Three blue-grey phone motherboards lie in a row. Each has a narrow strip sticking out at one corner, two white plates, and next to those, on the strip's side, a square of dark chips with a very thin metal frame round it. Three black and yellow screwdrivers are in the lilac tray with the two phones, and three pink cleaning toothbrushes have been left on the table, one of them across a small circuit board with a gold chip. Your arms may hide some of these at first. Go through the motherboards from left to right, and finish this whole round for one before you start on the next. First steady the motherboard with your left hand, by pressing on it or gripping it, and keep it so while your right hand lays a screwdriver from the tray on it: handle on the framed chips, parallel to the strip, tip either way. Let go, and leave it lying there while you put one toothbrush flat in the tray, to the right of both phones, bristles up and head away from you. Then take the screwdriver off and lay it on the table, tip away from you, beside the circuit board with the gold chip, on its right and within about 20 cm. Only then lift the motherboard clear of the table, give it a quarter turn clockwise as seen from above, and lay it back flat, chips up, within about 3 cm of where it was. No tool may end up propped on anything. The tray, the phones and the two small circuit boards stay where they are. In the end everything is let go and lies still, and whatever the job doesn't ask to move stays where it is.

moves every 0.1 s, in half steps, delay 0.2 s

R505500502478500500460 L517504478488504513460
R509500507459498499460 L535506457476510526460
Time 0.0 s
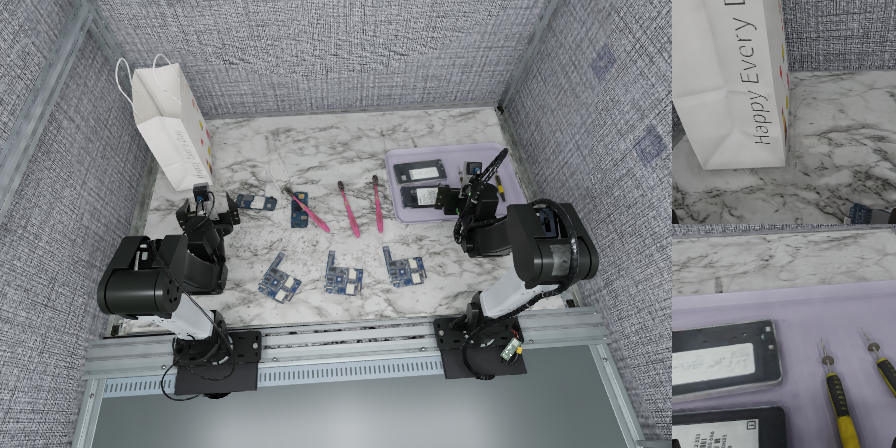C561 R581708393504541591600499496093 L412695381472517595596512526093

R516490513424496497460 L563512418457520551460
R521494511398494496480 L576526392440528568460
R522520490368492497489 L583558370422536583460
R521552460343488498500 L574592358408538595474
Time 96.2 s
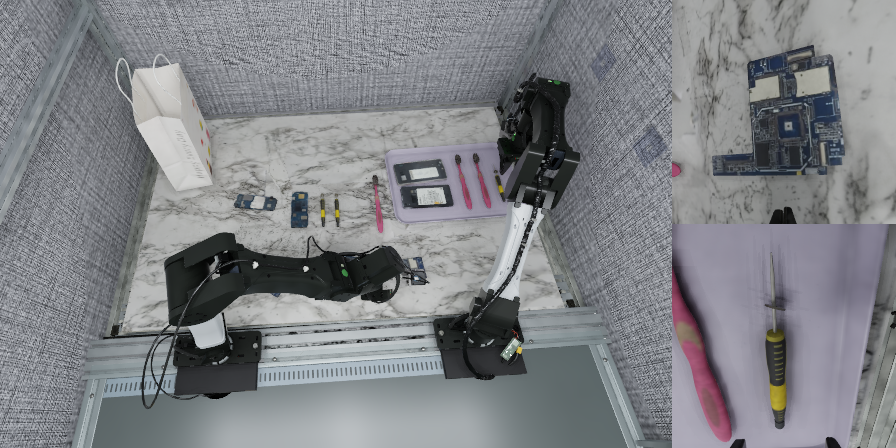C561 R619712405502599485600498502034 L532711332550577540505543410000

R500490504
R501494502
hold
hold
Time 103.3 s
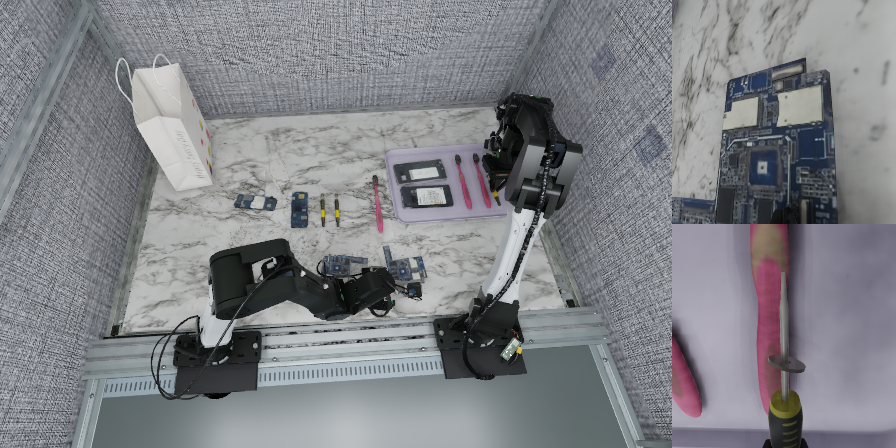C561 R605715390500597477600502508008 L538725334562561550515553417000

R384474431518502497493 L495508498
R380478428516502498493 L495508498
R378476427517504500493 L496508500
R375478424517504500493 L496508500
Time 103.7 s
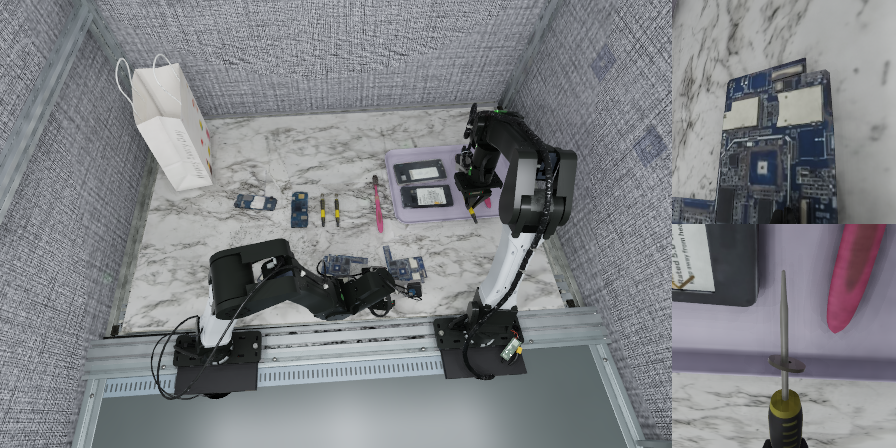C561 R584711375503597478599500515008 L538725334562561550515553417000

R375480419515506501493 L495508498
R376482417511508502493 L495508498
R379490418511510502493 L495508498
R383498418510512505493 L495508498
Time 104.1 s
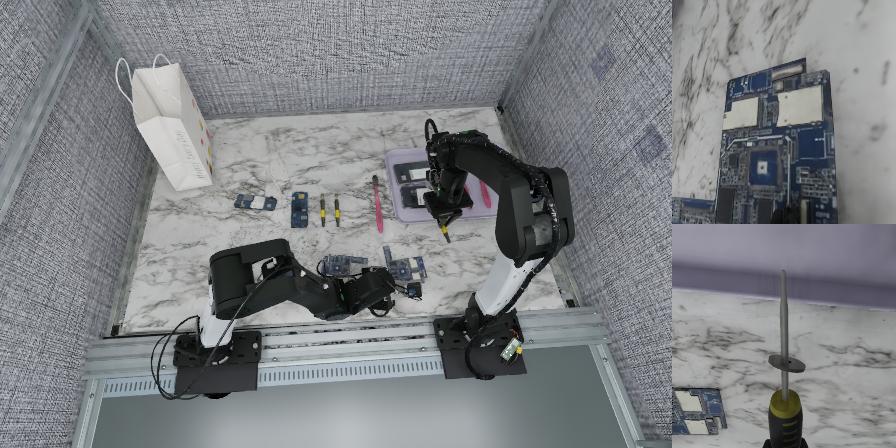C561 R563709360506598481598498521008 L538725334562561550515553417000

R407510437508514505493 L495508498
R430516456508516505493 L495508498
R462510485508518505493 L495508498
R482504498508514505493 L495508498
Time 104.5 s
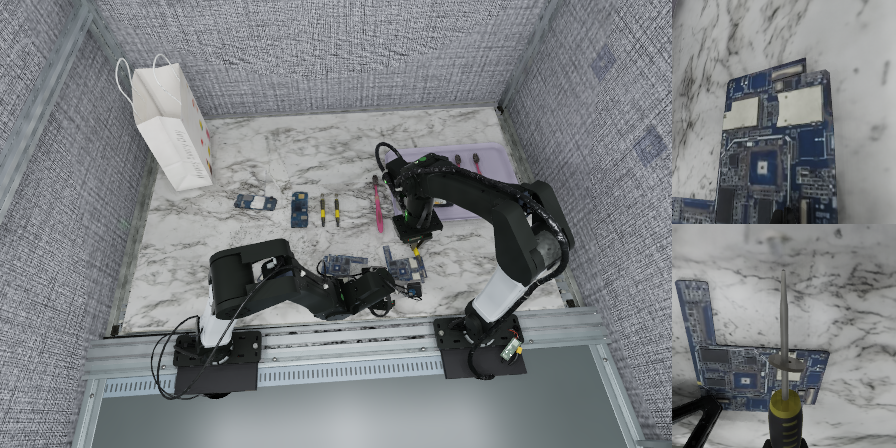C561 R545710346507598482597497524008 L538725334562561550515553417000

R491498505508510505493 L495508498
R495496504508508503493 L495508498
R497496503506506504493 L495508498
R497496503506504504493 L495508498
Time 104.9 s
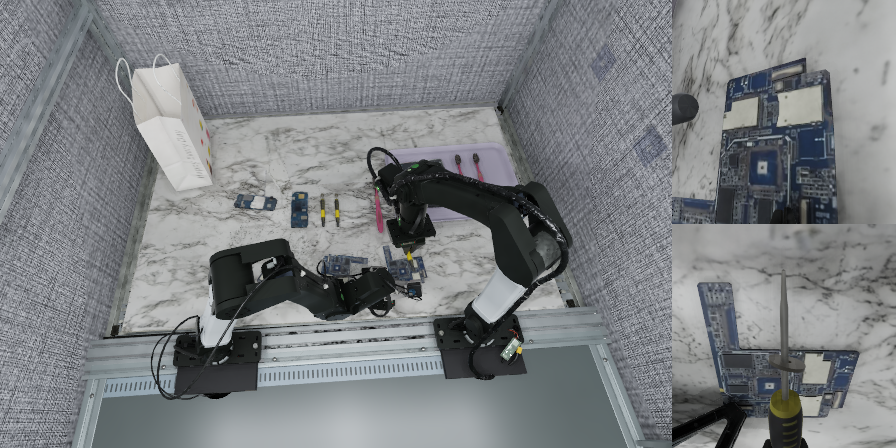C561 R543711345506598483598497519008 L538725334562561550515553417000

R498494501506502504493 L495508498
R497494503506500504493 L495508498
R497494503 L495508498
L495508498
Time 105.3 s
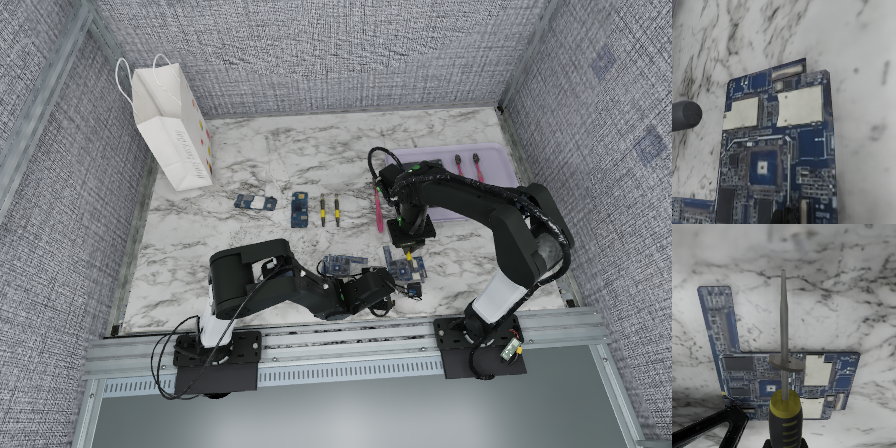C561 R542711345505599485599498517008 L538725334562561550515553417000

L495508498
L495508498
L495508498
R481526505506502504493 L495508498
R461552510512504508493 L495508498
R469568503507502508493 L495508498
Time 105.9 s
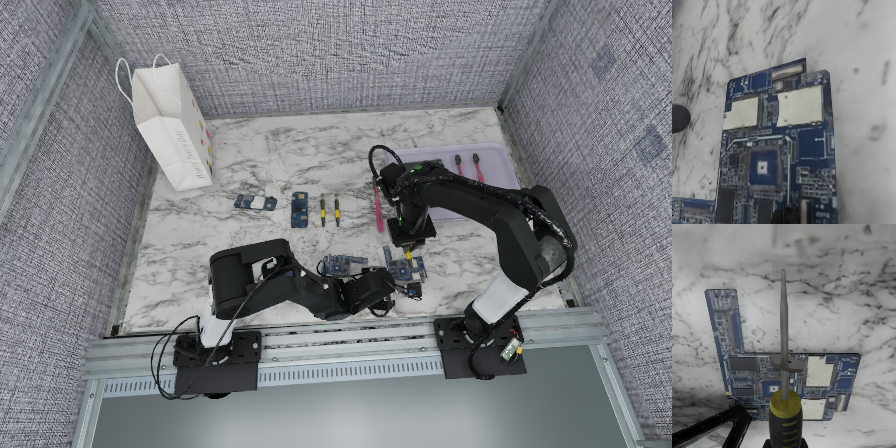C561 R542711345504599486599498517008 L538725334562561550515553417000

R481570501503502503493 L496508500
R496560500497502499493 L496508500
R503546497 L495508498
R504532494497500497493 L495508498
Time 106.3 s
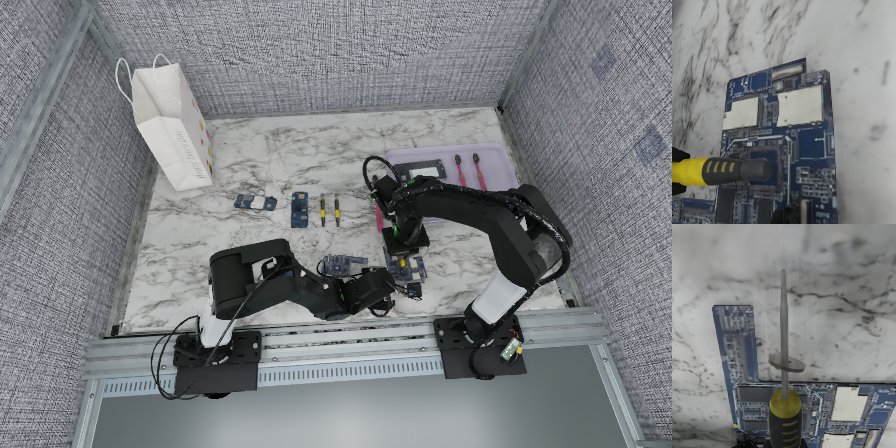C561 R539720343502599488599500517008 L538725334562561550515553417000

R507526491494500496493 L495508498
R504518494494500496493 L495508498
R504516494494500496493 L495508498
R504512494496500495493 L495508498
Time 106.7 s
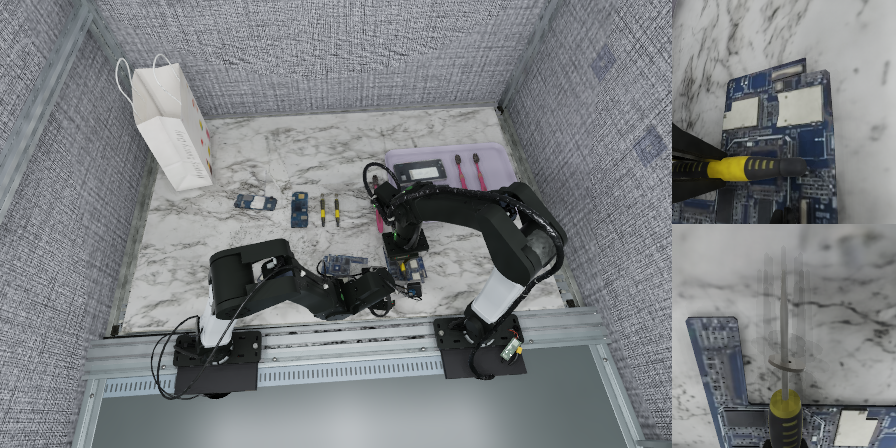C561 R540723342503599487599499517008 L538725334562561550515553417000

R505512496 L495508498
R505512496 L495508498
R505510496 L495508498
R504506499 L495508498
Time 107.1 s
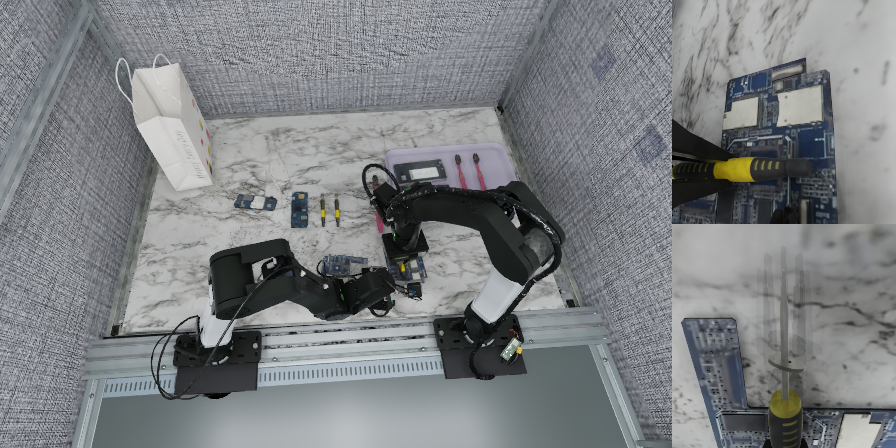C561 R540724342504599487598499517008 L538725334562561550515553417000

L495508498
L495508498
L495508498
L495508498
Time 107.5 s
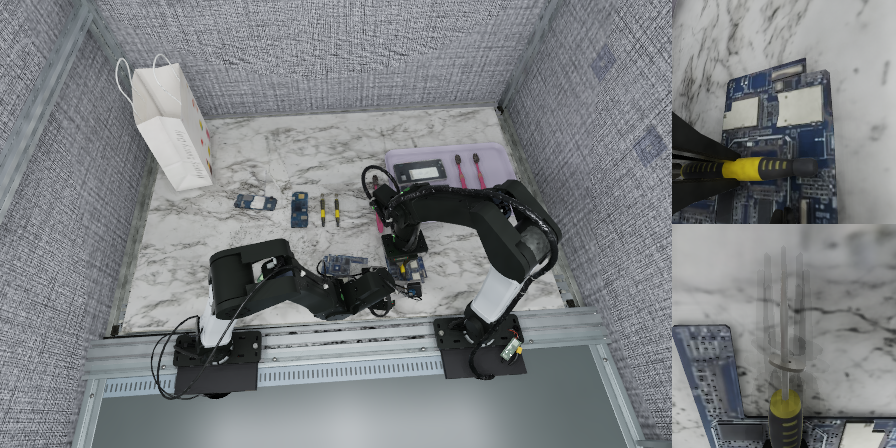C561 R540725342504599486599498517008 L538725334562561550515553417000

R501500502500500500520 L496508500
R500498500500500500520 L496508500
R500484500500500500515 L495508498
R500470500 L495508498
R500438504 L495508498
R495406510 L495508498
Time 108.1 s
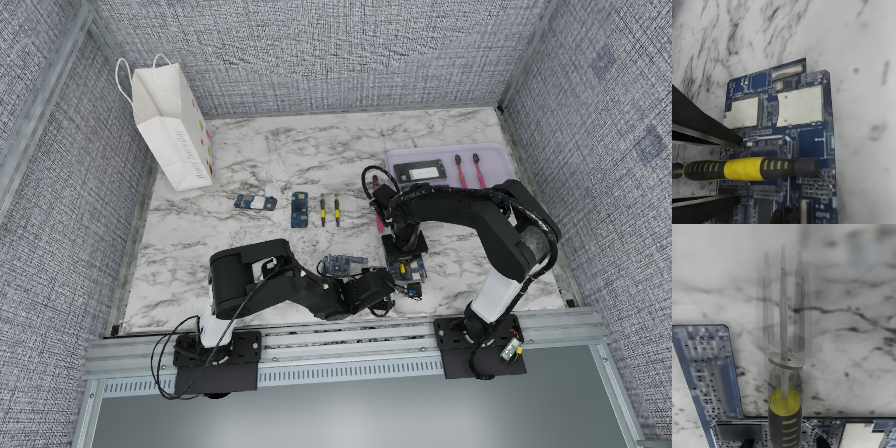C561 R540725341505599485599498517026 L538725334562561550515553417000

R482394558510504503500 L495492498
R476398595512508504500 L495478498
R473428630513512501509 L483448489
R476458646511514496509 L471418481
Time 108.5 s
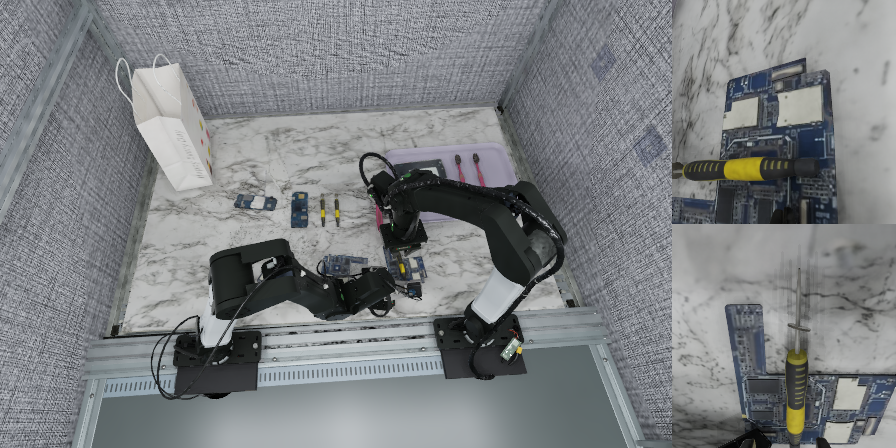C561 R537714347502599488599500516026 L538725334562561550515553417000

R476484646511512494506 L454378464
R473490647511510496500 L454334453502498489500
R481500619510506498500 L460356455504496481534
R488510592507502497500 L459402464504494481534
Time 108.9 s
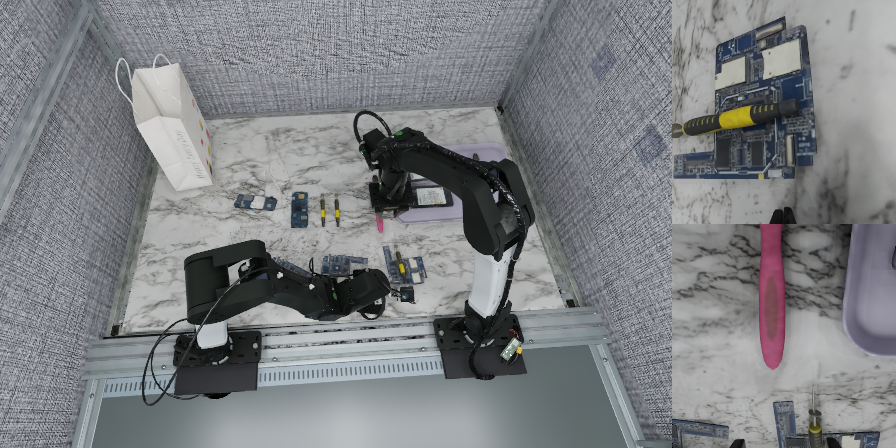C561 R530708371501600495600499507035 L529720329556568546507552415000

R501508547 L470456484504492488522
R503500525 L489470498504490488500
R506490511 L515448511505490479500
R504486511 L527436513505492474500
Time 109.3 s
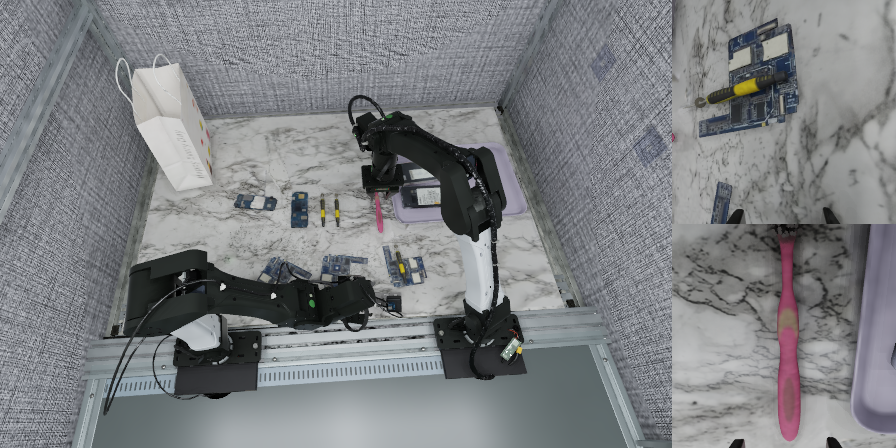C561 R527711384502600497600498504035 L521712322556569545505552415033

R504488509 L528436513505492474500
R502494506 L528436513505492474500
R503496503 L528438513505494474500
R501496502 L529444508504496477500
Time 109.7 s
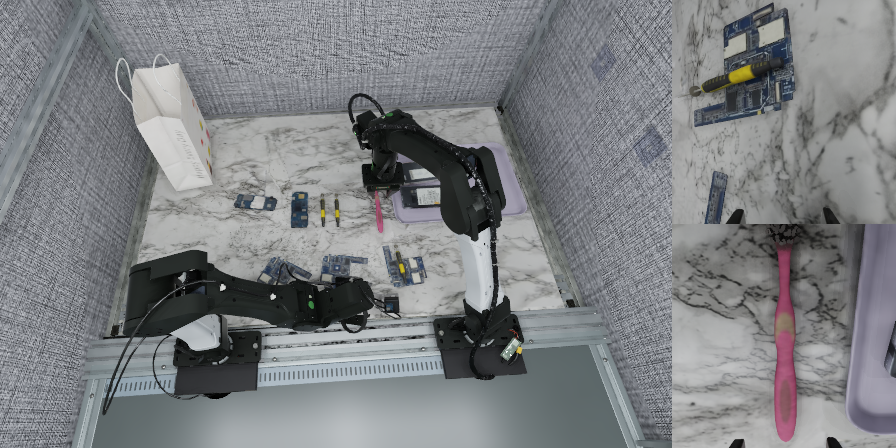C561 R528710385503600498600498505035 L520713322555570546506552415033

L526460505504498483500
L519476504503500490500
R498496501 L509492501
hold
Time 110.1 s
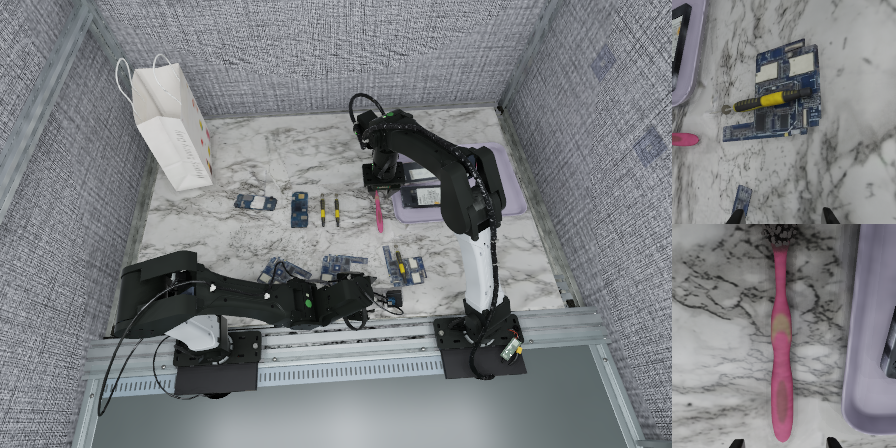C561 R528710385503600498600497505035 L523706323560563549513553416033

hold
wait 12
R490520514507500506500
R481544529514498510500
R487566522512498508500
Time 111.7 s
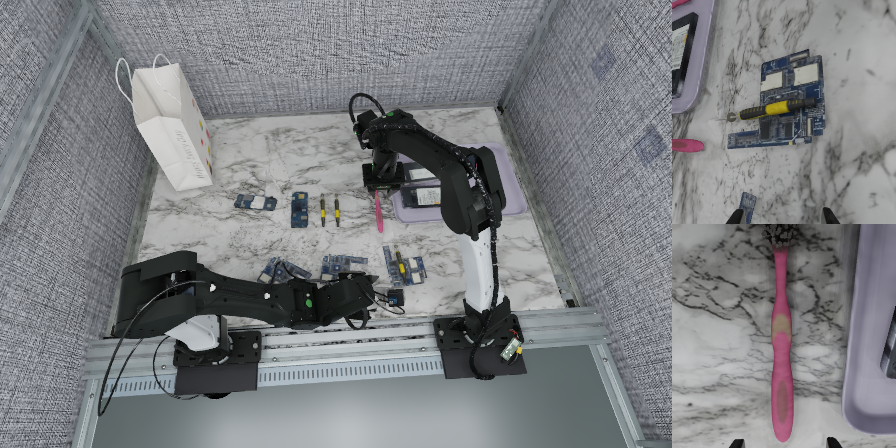C561 R528710386503600498600497505035 L524704324561562549514553416033

R495580508504498505500
R499572498499498503500
R502566495496498500500
R505562490493498498500
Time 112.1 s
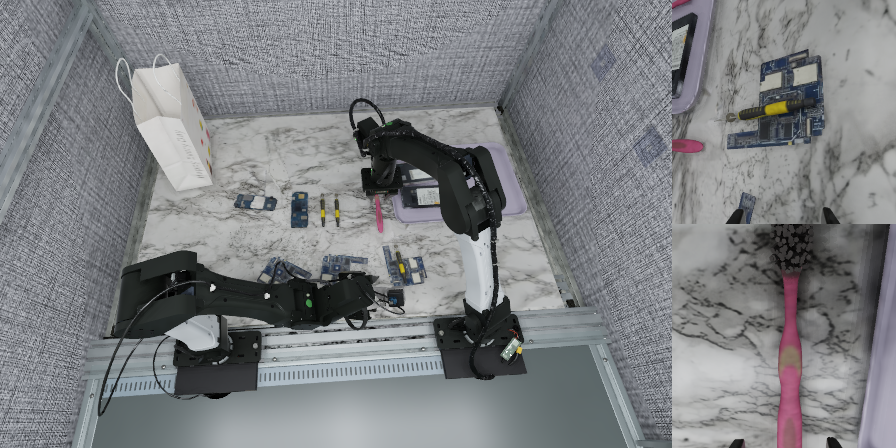C561 R527717387500600502600500505035 L524705323561562549514553416033

R506560487492498497500
R509560484490498495500
R510556481487498494500
R509550484490498495500
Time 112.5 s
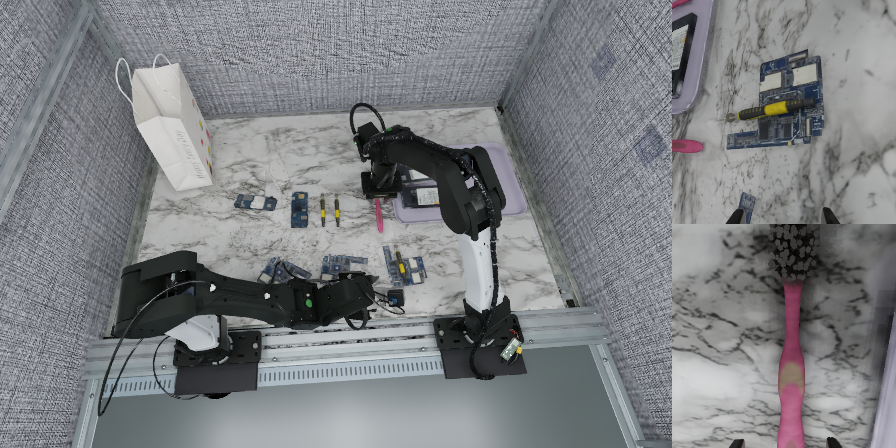C561 R527720387500600503600500505035 L524705323561562549513553416033

R509544484490498495500
R507542485490500495500
R508540486490500497500
R508540486490500497500
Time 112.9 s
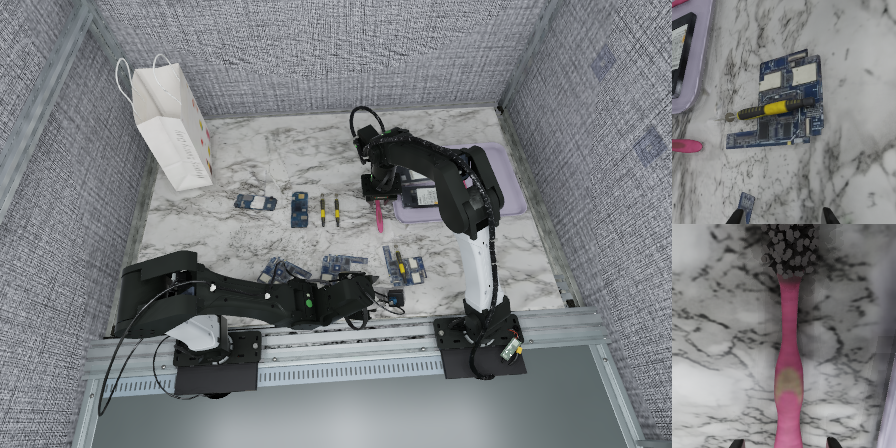C561 R527722387500600502600500506035 L524705323561562549513553416033

R508538486490500497500
R506534487492500497500
R505520492
R501508497
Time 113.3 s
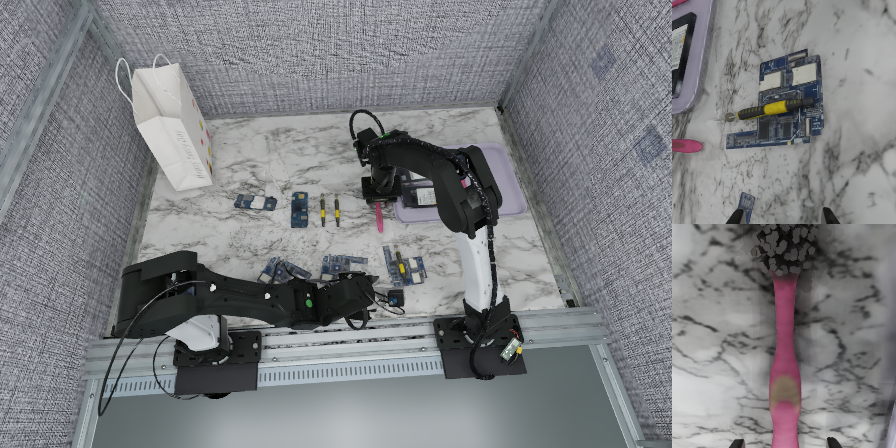C561 R528724386501600501600499506035 L524705323561562549513553416033

hold
hold
R500502500500498500464
R500502500500498500464
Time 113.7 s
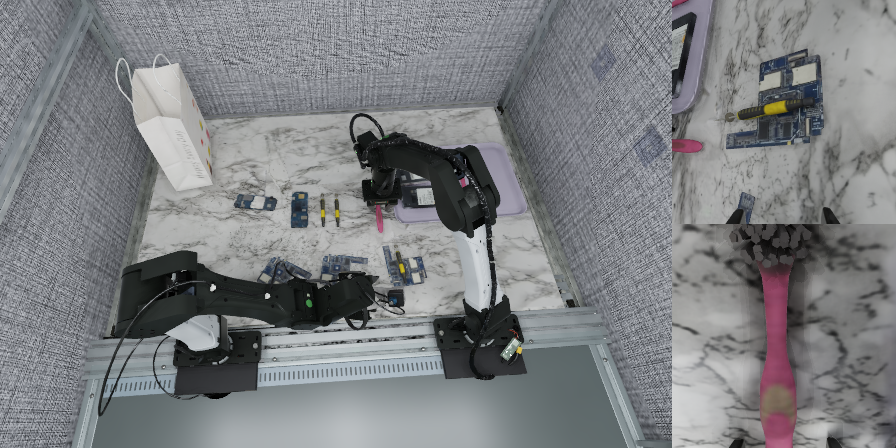C561 R529726385502600498600498505035 L524705323561562549513553416033

R502502499499500498485
R501502497499500498489
R501500497499500498489
R501500497499500498489
